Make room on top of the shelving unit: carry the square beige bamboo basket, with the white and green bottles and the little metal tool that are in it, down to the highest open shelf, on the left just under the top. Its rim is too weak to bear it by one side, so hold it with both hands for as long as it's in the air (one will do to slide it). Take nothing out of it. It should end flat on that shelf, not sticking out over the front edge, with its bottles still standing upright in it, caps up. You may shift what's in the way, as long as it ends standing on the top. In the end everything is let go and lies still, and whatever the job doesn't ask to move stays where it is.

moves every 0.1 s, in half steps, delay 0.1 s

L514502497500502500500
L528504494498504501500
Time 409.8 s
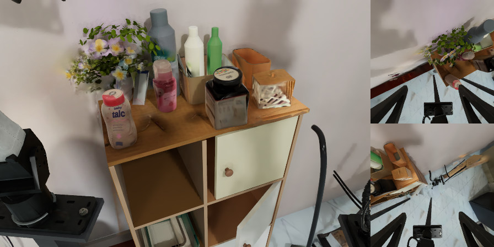C536 R601523369504589545599502487094 L428522389509587549599497489094

L561510486496508500500
L588512478494510500500
L615518470492514501500
L624522467490512502500
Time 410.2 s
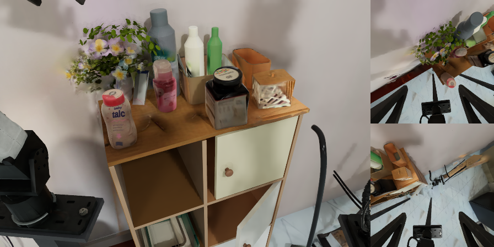C536 R601523369504589545599502487094 L440524388513588545598496478094

L629528467488510502500
L629534473487508505500
L629546486486508507500
L628548495488510507500
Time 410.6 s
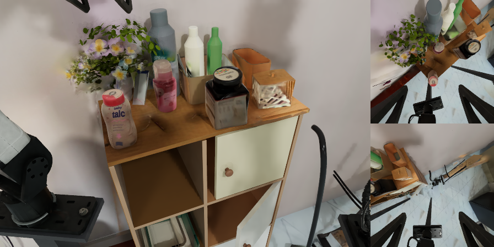C536 R601523369504589545599502487094 L464529382519591536593496463094

L629548508493514505500
L634546516497518503500
L635550524499522503500
L639554529499524503500
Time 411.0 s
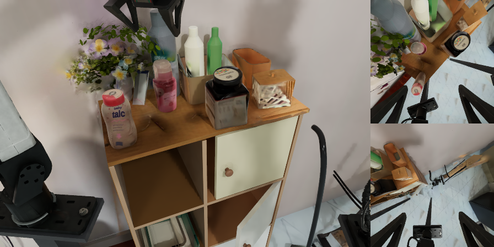C536 R601523369504589545599502487094 L483539380517595526588497453094

L631556530499526503500
L626554530499528503500
L605544525498526501500
L588536518498524501500
